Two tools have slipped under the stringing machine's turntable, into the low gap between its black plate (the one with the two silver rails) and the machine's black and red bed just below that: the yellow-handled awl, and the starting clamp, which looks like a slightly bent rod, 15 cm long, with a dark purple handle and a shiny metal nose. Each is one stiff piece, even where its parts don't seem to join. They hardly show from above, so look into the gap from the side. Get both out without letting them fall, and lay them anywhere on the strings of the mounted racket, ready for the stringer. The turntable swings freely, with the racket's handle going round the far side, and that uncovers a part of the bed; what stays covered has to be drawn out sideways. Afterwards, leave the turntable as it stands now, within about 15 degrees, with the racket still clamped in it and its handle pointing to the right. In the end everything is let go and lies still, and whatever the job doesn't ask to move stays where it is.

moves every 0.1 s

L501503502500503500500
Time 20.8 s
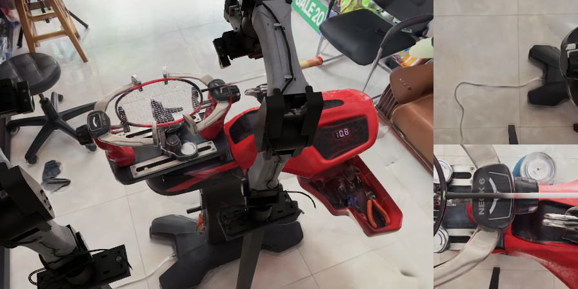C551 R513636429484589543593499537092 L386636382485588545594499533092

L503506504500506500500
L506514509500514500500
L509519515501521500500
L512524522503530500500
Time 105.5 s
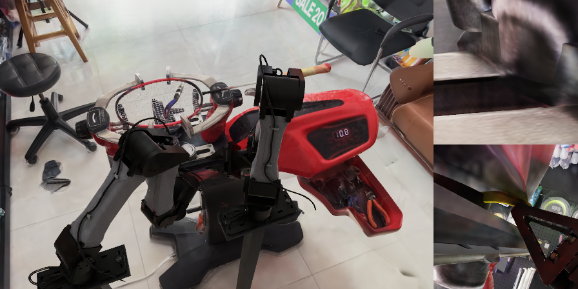C551 R492714405413546521497536407028 L461730409480536591598503520045

L501509508500503500500
L501508508500503499500
L501506508501503499500
L501505506501503499500
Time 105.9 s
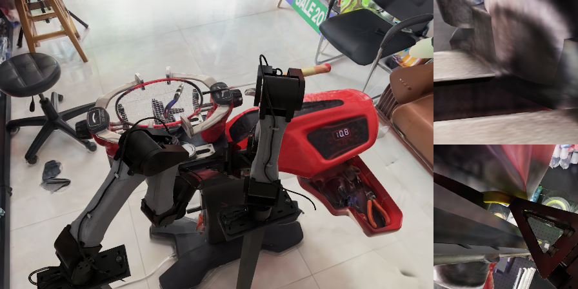C551 R492714405413546521497536407028 L461732410480537591598504519045

L501504505502502499500
L501503505502502498500
L501503505502502498500
L502502504502502498500
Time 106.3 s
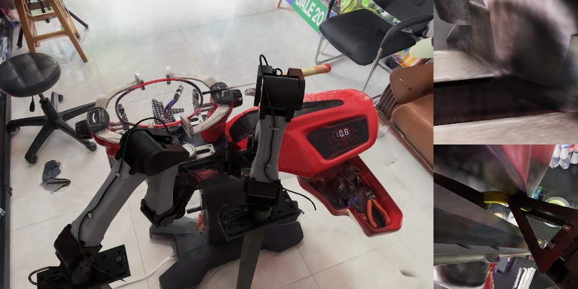C551 R492714405413546521497536407028 L461732411481536591598504519045

L502501502
L502501502
L502501502
L502501502
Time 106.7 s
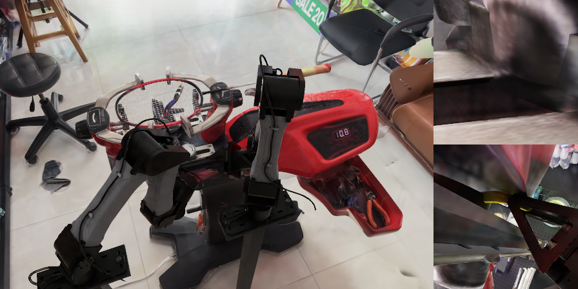C551 R492714405413546521497536407028 L461732411481535592598504518046

L502501502
L502501502
L502501502
L502501502
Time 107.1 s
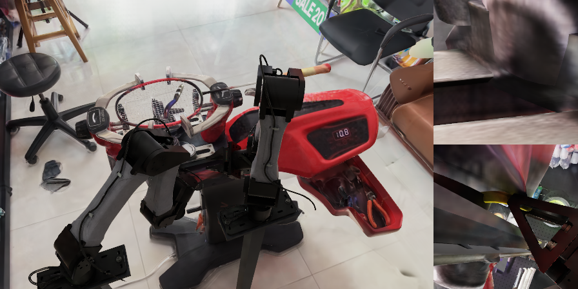C551 R492714405413546521497536407028 L461732411482535592598504518046

L502501502
L502501502
L502501502500501498483
L502501502500501498482
L503500502499501498490
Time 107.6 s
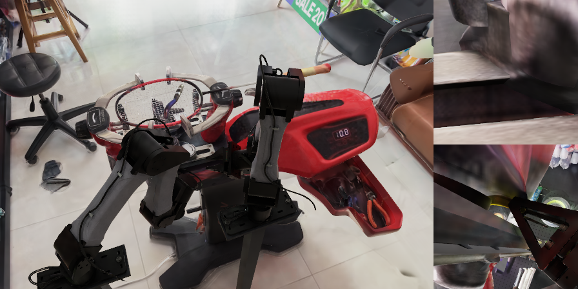C551 R492714405413546521497536407028 L460732411479534592598505520030

L507500502499502498500
L507500502499503498500
L507500502499503498500
L506500502499502498488
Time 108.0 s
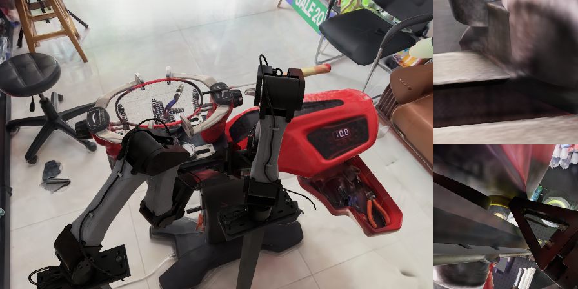C551 R492714405413546521497536407028 L460732411479534592598505520029

L506500502499502498488
L507500502499503498489
L507500502499503498489
L507500502499503498489
L507500502499503498490
L507500502499503498490
L507500502499503498490
L507500502499503498490
L507500502499503498490
L507500502499503498490
L507500502499503498490
L507500502499503498490
L507500502499503498490
L507500502499503498490
L507500502499503498490
L507501502499503498490
L507500502499503498490
L507500502499503498490
L507500502499503498490
L507500502499503498490
L507500502499503498490
L507500502499503498490
L507500501499503498490
L507500501499503498490
L507500500499503498490
L507499498499503498490
L507499497499503498490
L507498495499503498490
L507497494499503498490
L507496492499503498490
L507496491499503498490
L506495490499502498490
L505495490499502498490
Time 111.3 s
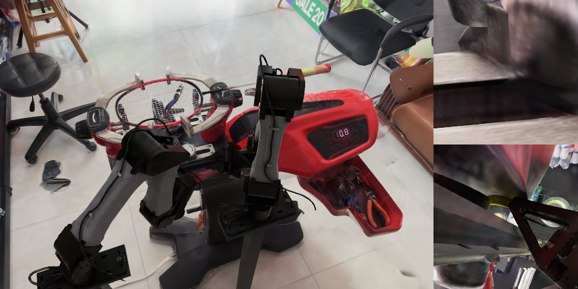C551 R492714405413546521497536407028 L460732411480535592598504520029

L504495489
L503496489
L501496489
L500496490
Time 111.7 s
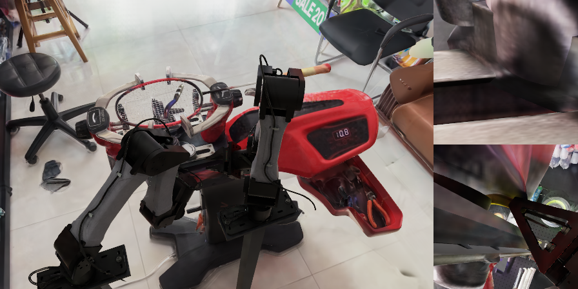C551 R492714405413546521497536407028 L461732411482535592598502518029

L500496490
L500496492
L499497496
L496499498
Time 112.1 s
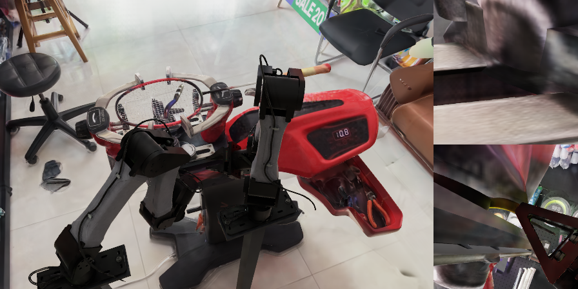C551 R492714405413546521497536407028 L463731408484536592599501516029

L494500499
L495500499
L496499500
L497499500
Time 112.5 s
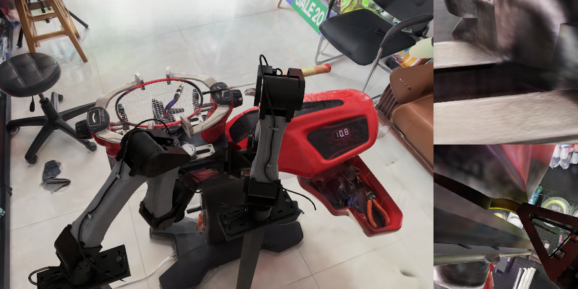C551 R492714405413546521497536407028 L462731408483536592598503518029

hold
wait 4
L501500499
L501500497
L502500492
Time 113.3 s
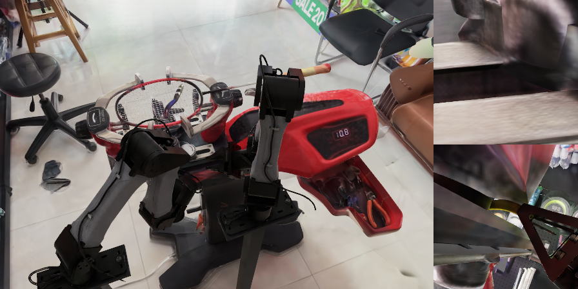C551 R492714405413546521497536407028 L461731408482536592598503518029

L504500487500501499490
L505500482
L505499480499501499490
L505499478499501499490
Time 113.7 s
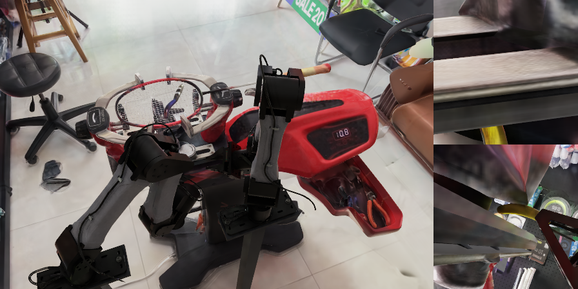C551 R492714405413546521497536407028 L463731402484536592599503516029

L504499477499501499490
L503500477499501499490
L501501478499501500490
L500501482
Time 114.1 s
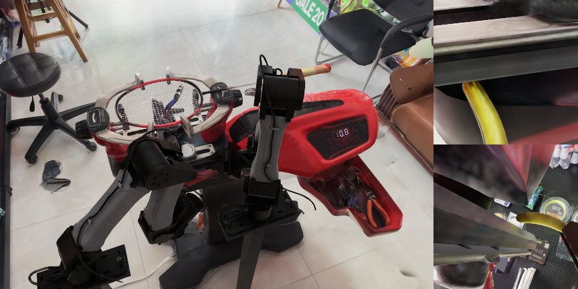C551 R492714405413546521497536407028 L465731395487537592599503512029

L499501488
L499501490499499500490
L498501491
L499501490499500501490
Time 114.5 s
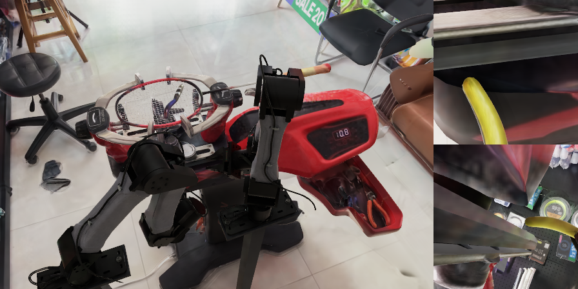C551 R492714405413546521497536407028 L466730392488537592599501512029

L499501490
L497502491
L498502492499500501490
L498501492
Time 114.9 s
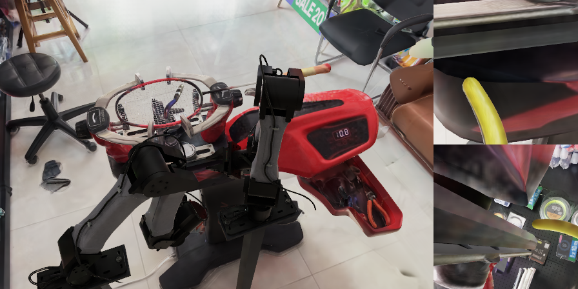C551 R492714405413546521497536407028 L467730390489538592599501511029

L498501494
L498501496
L497501498
L497501498
